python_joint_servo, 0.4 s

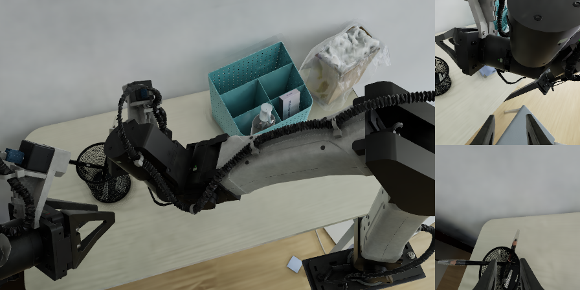R joints 66 98 60 8 37 44, 284 73 182, 83 38 -41, 23 -90 -38, 25. L joints -65 33 47 -46 -2 -32, 103 107 261, 40 -75 -53, -64 -64 43, 34. Camera -119 1 739, 52 -13 -85, -23 -97 1
right.servo_j([1.147, 1.712, 1.046, 0.132, 0.641, 0.764])
right.gripper.move(0.025)
left.servo_j([-1.129, 0.579, 0.812, -0.800, -0.037, -0.554])
left.gripper.move(0.034)

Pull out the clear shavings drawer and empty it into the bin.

right.servo_j([1.150, 1.706, 1.040, 0.131, 0.645, 0.766])
right.gripper.move(0.030)
